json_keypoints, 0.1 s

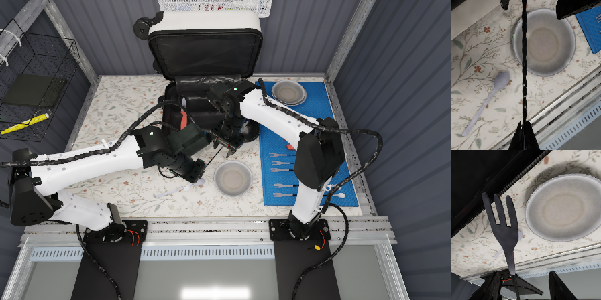R 228 -48 147, -14 24 -96, -59 -80 -12, 50. L 140 29 155, 16 -30 -94, -57 -81 17, 3. Camera -179 -47 827, 52 -1 -86, -1 -100 1
{"right": {"points": [244.2, -77.1, 262.1, 248.3, -19.8, 151.1, 207.3, -75.9, 142.7]}, "left": {"points": [121.0, 65.8, 267.2, 133.6, 19.9, 156.5, 146.6, 38.6, 152.6]}}

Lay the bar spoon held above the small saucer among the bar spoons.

{"right": {"points": [244.8, -71.7, 259.9, 255.8, -13.9, 149.8, 216.6, -69.2, 138.3]}, "left": {"points": [121.0, 65.8, 267.2, 134.4, 21.1, 156.2, 145.7, 37.3, 152.9]}}
